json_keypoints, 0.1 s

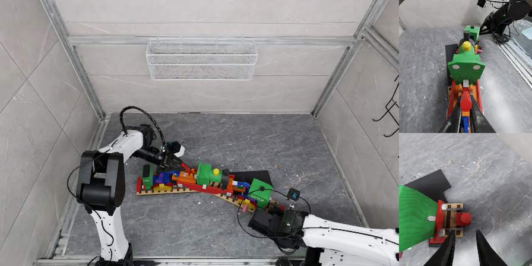R 174 -237 84, 63 -32 -71, -45 -89 1, 33. L 325 121 151, -15 -88 -45, -99 17 1, 12. Camera -120 65 888, 64 -1 -77, 0 -100 1
{"right": {"points": [99.0, -197.9, 169.2, 186.2, -213.0, 83.9, 162.1, -260.7, 84.4]}, "left": {"points": [343.3, 226.7, 205.2, 309.2, 124.0, 150.9, 340.8, 118.7, 150.6]}}

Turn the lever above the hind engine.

{"right": {"points": [98.9, -198.1, 169.1, 186.1, -213.1, 83.8, 161.8, -261.1, 84.3]}, "left": {"points": [339.6, 206.5, 233.3, 312.4, 118.0, 155.9, 337.0, 113.6, 156.3]}}
